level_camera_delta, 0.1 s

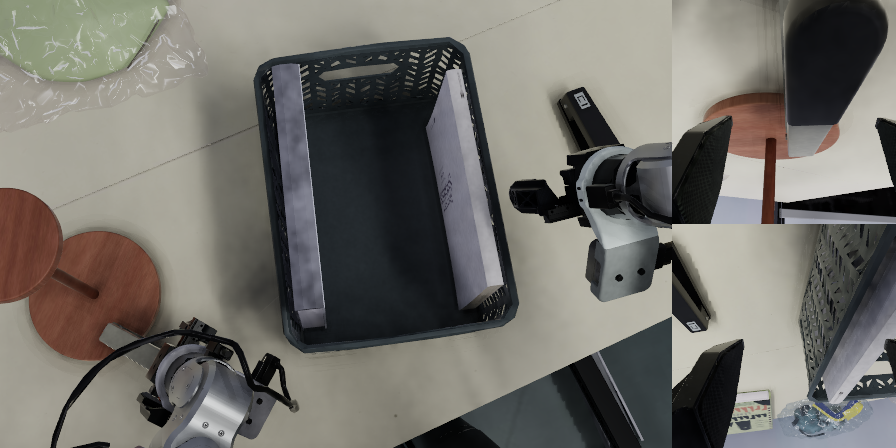R 198 654 209, -21 93 30, -95 -13 -27, 71. L -169 773 59, -40 89 20, -47 -1 -88, 69. Camera 833, 0 97 26, 100 0 0

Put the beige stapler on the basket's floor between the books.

R519508514505500500501 L495517501501500500488
